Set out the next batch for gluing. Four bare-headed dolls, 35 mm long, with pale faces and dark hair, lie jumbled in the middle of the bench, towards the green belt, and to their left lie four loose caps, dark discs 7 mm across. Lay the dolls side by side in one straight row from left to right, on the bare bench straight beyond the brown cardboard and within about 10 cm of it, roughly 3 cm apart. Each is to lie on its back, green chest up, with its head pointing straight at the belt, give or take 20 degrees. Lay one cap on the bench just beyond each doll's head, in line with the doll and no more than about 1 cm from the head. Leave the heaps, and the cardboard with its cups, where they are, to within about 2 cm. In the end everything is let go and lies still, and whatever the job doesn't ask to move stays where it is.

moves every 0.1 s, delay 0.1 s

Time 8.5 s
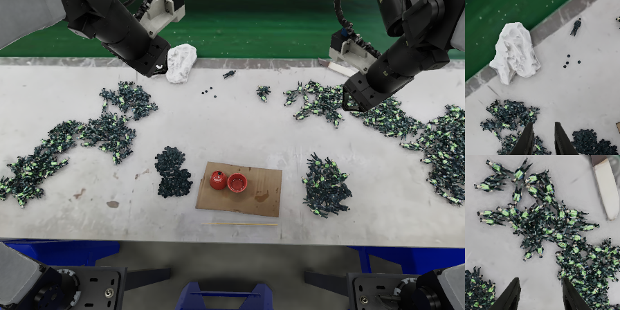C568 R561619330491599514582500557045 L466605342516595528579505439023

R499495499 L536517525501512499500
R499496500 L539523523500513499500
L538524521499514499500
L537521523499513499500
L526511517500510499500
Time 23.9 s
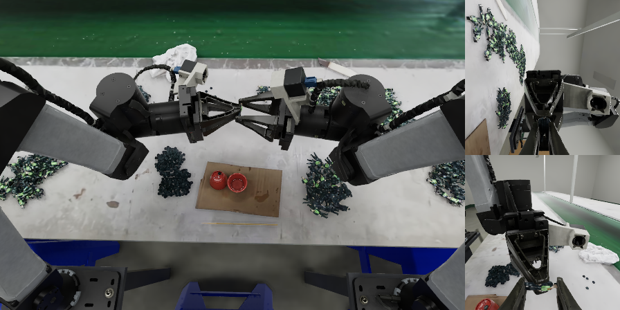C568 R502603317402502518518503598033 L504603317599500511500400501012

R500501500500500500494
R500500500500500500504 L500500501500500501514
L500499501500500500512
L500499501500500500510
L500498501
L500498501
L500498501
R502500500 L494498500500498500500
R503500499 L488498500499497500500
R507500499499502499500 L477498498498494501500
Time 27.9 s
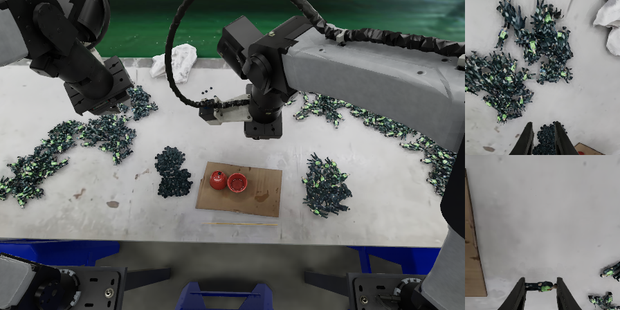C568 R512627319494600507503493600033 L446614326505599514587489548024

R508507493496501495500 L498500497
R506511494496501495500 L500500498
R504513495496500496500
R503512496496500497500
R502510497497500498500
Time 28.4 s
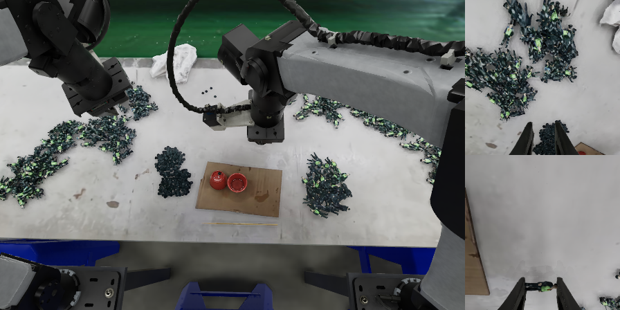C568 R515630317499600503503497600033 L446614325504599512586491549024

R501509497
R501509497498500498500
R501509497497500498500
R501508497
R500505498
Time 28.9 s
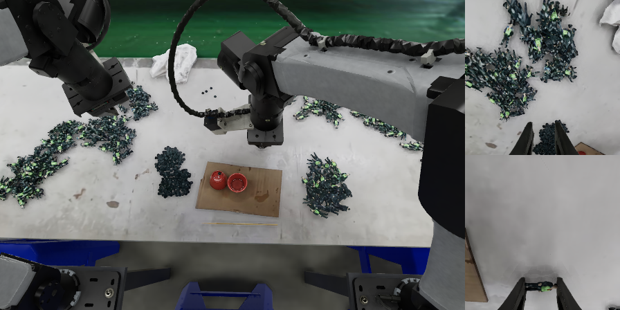C568 R515634316502600500504500600033 L446614325504599512586491549024

hold
R500501498
R500501498
R500501498
R500501498
R500501498
R500501498
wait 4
R500500499500500500514
R500499500500500500512
R500499501501500500508
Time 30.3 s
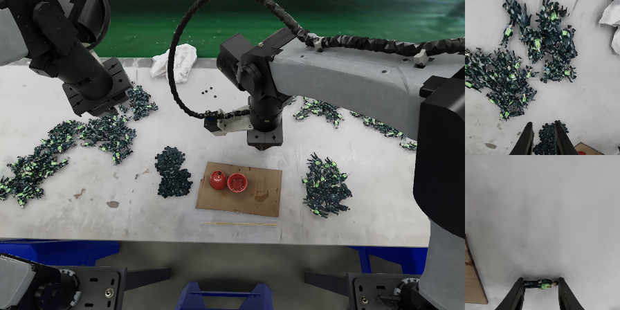C568 R515634316503600499503501600041 L446614325504599512586491549024

R500500504
R498486506504500503500
R495472509508500506500
R495469509508500507500
R495466510509500507500
R496472508507523507500
R497480507504546506500
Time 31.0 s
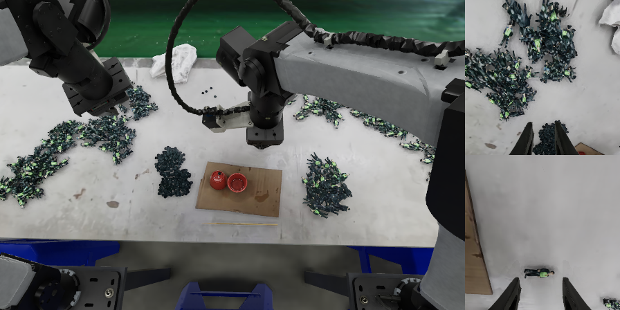C568 R514630317500600502505498600045 L446614325504599512586491549024

R499479518503550506500
R500474530503545505500
R500475543503538505500
R505485548501535503500
R510497545498533502500
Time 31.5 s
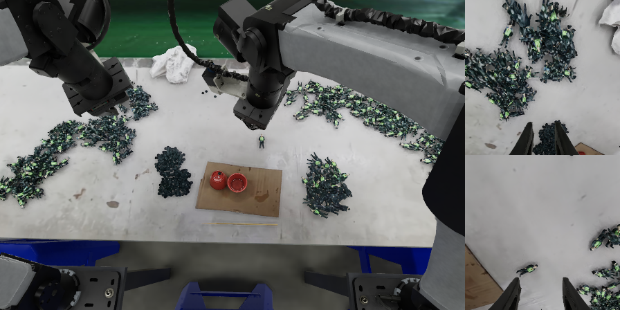C568 R512622326496600507552496586045 L446614325504599512586491549024

R511501541497531501500
R508498527498522501500
R506497525499520501500
R506497523500518501500
R505498526500518502500
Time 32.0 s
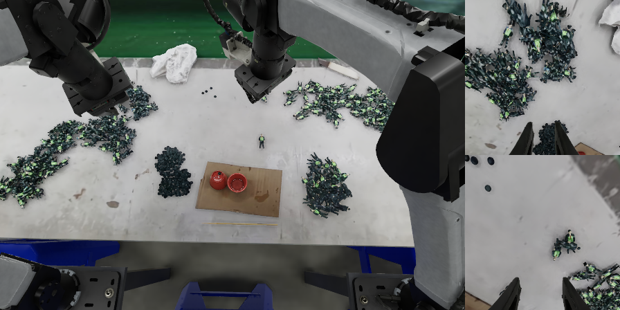C568 R514623339498600506576498565045 L446614325504599512586491549024

R507500520500515501500
R508503516500513501500
R506504513500512501500
R504505513501511501500
R504504514502510501500
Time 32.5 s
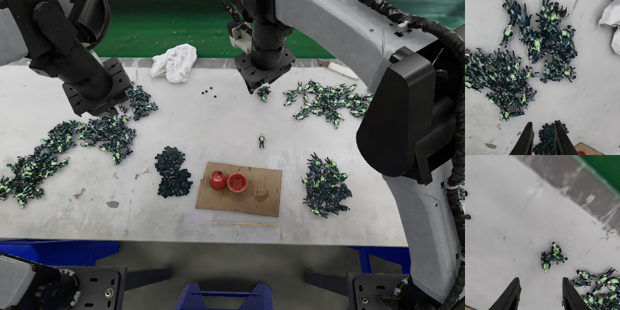C568 R515625345498600504585499552045 L446614325504599512586491549024

R505504514502509501500
R504503515502508501500
R504503516503508501500
R505502514502508501500
R505500511502506501500
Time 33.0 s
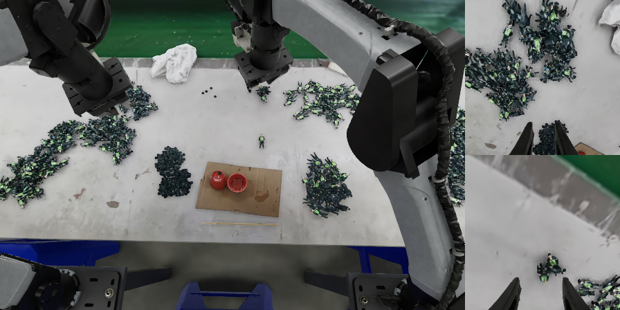C568 R515628347498600504589500545045 L446614325504599512586490549024

R505498510503504501500
R504497509503503501500
R504497508503502501500
R504497508503502501500
R504497508503501501500
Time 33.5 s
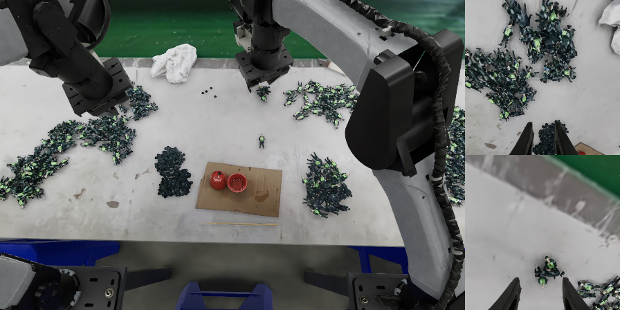C568 R515629348498600504591500542045 L446614325504599512586490549024

R503497506
R501496504
R499496502
R499496501
R499495500
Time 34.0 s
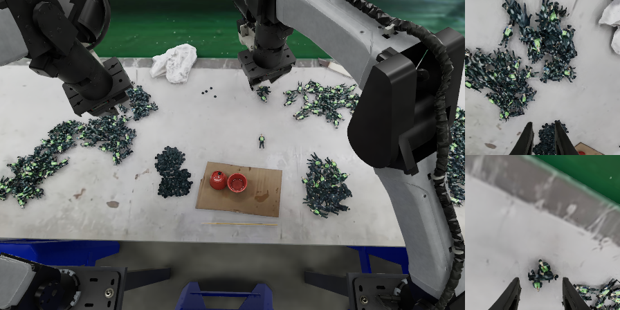C568 R516629349498600504591500541045 L446614325504599512586490549024

R499494500
R499494500
R499493500
R499494501
R499496501
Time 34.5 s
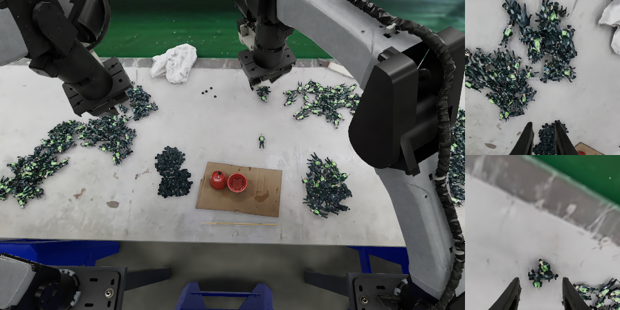C568 R516629349498600505591500541045 L446614325504599513586490549024

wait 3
R501501500500501500500
R502502500
R502502500
R502503499499501500500
R502503499
R502503499
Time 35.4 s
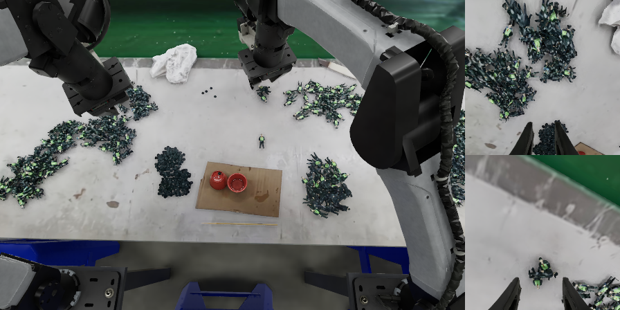C568 R516628349498600505591500541045 L446614325504599513586490549024

R502508498498501499500
R503513497497501498500
R503516497496501498500
R504518496496501498500
R504521496495501498500
R504524495495501497500
R505527494494501497500
R505529494494501496500
R505529494494501496500
R505528494494501497500
R505526494494501497500
R504525494495501497500
R504524495495501497500
R504524495495501497500
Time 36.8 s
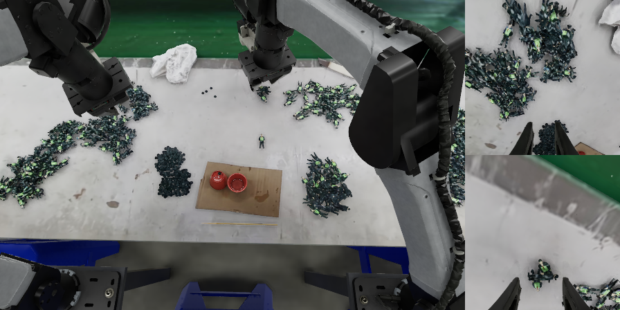C568 R517630349498600504591500541045 L446614325504599512586490549024

R504521496495501497500
R503514497497501498500
R502505499
R502505499
R502505499
R502505498
R502505499
R502505499
R502505499
R502505499
R502505499
R502505499
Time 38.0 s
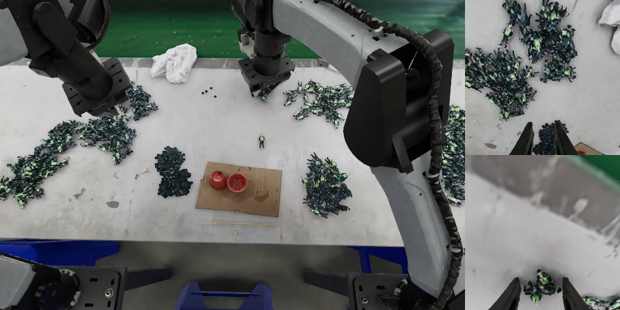C568 R517634348500600501592500540045 L446614325504599512586490549024

R500488502502500501500
R498472504506500503500
R499472504505500503500
R499473504505500503500
R498473506505500503500
R498473506506500503500
R497473505505500503500
R497473505505500503500
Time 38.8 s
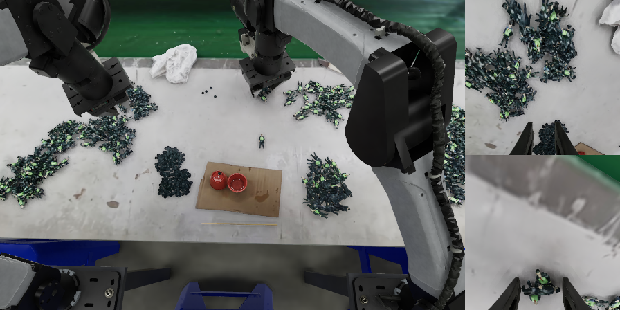C568 R517634348500600501592500540045 L446614325504599512586490549024

R497474505505500503500
R497477505505500503500
R498483504504500502500
R498493502
hold
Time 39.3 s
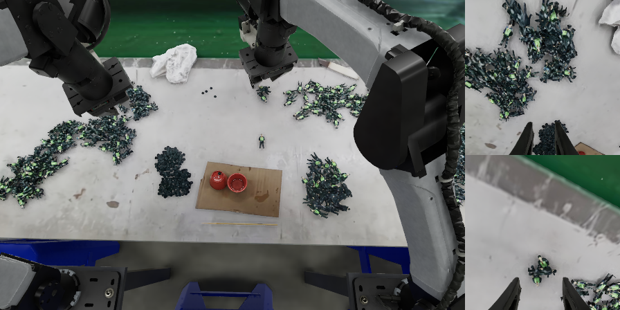C568 R517627349497600507592500540045 L446614325504599512586490549024

R500505500
R500505500
R500505500
R500505500
R500504500
R500504500
R500504500
R500505499
R500505499
R501507499497505499500
R501508498496511499500
R502512497496510498500
R503513494495507498500
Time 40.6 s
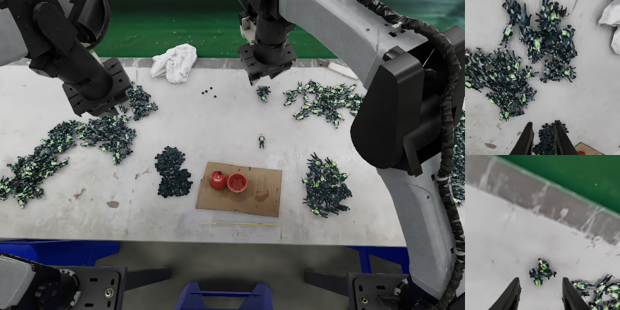C568 R516627350497600507594500535045 L446614325504599512586490549024

R503513494495504498500
R503514494496502498500
R503513495496501498500
R502513495496501498500
R502512495496500498500
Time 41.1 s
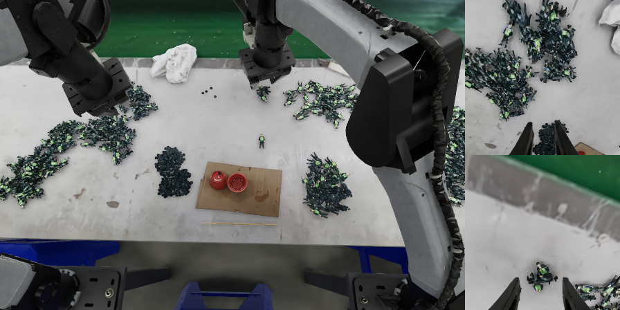C568 R517630349499600504595500531045 L446614325504599512586490549024

R502510496497500498500
R502505497
R501502497
R501502497
R501502497
R501502497
R501502497
R501502498
R501502498
R501502498
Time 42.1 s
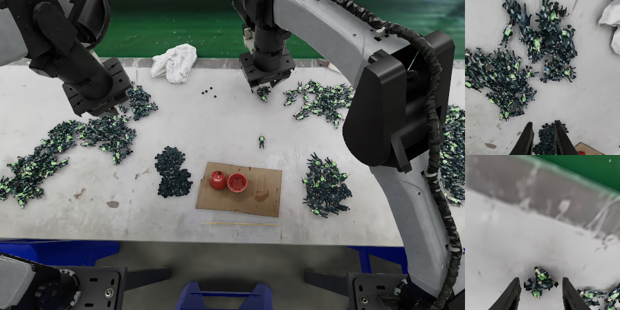C568 R517632349500600502595499531045 L446614325504599512586490549024

R501502499
hold
hold
R500502499
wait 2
R500501499500500500482
R500501499500500500482
R500500500500500500490
R500500501500500500494
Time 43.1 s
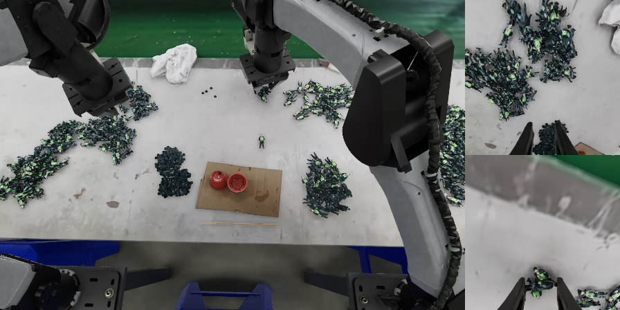C568 R517633348501600501595499531034 L446614325504599512586490549024

R500500501500500501494
R500499501500500501494
R498483503504500502504
R496466505507500504500
R496467505507500504500
R497468506507500504500
R497472505506500504500
R498476505505500503500
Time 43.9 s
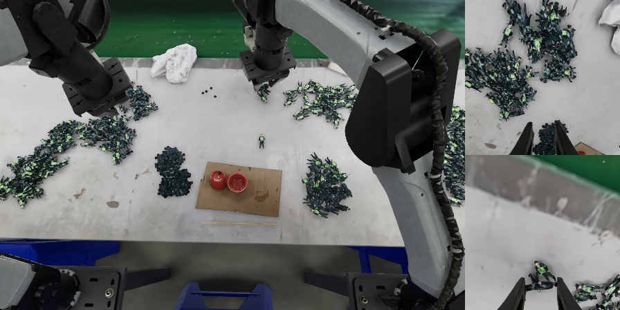C568 R517630348500600503595500531034 L446614325504599512586490549024

R497478504505500503500
R497478505505500503500
R497479504505500503500
R498485504504500502500
R499493502
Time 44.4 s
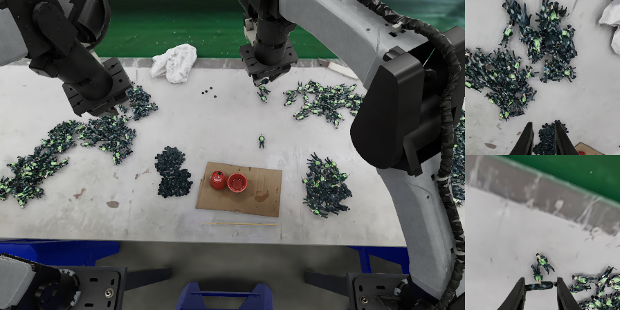C568 R517625349498600506595500531034 L446614325504599512586490549024

hold
R501505500
R500504500
R500504500
R500504500
R501504500
R500504500
R500504500
R500504500
R500504500
R498497495500499504500
R496491491502497508500
R493484488505494515500 L509498499500501492510
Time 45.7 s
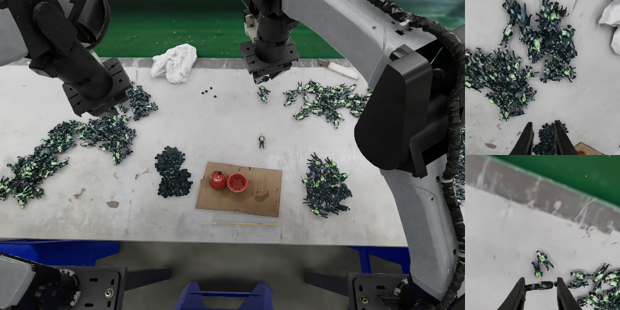C568 R517626348498600506595500531034 L446614325504599512586490549024

R487467492511492523500 L519496497500502484510
R483458499515490529500 L527494496501503478506
R480458504517489531500 L531492497501503474500
R479464503516488532500 L532491499502503472500
R478469499515488531500 L533491500502503471500
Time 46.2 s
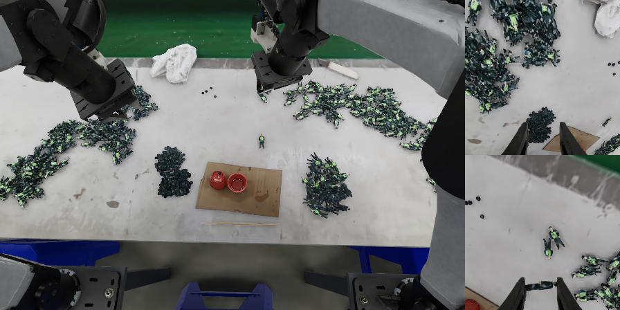C568 R518621341477597510591518537034 L453613323523597511584475548033

R477469497515487531500 L535490499503504471500
R477466496516487532500 L536488500503504470500
R477464496517487532500 L536487501504504470500
R477463495517487532500 L535486502504503469500
R477463494518486532500 L535485503504503469500
